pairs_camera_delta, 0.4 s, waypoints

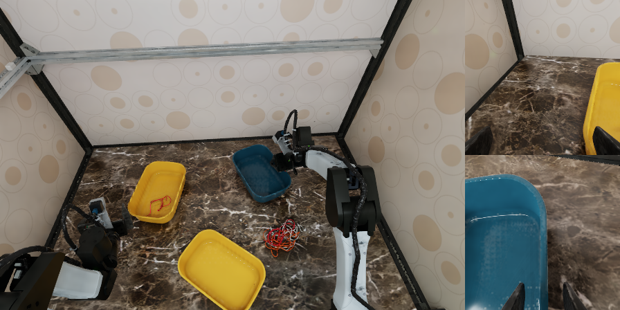R 173 30 976, -40 13 91, 88 -21 42, 36. L -395 177 773, -35 -57 74, 94 -20 28, 93. Camera 808, -1 -66 -76

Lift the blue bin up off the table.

R: position x=+1 y=-1 z=+1 rotation rx=+0.3 ry=+0.8 rz=+0.5 grip=-36 | L: position x=+0 y=+0 z=+0
